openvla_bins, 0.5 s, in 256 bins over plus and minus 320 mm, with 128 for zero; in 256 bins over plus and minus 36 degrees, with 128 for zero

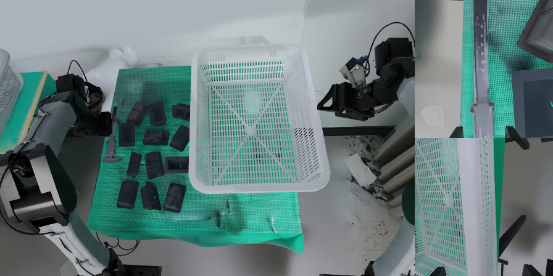R 327 -75 776, -41 19 89, 90 22 37, 64. L -322 -22 916, 7 22 97, 100 -6 -6, 36. Camera 850, -9 -45 -89

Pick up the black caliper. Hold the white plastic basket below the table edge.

125 128 132 127 126 126 174 128 130 135 128 128 128 98
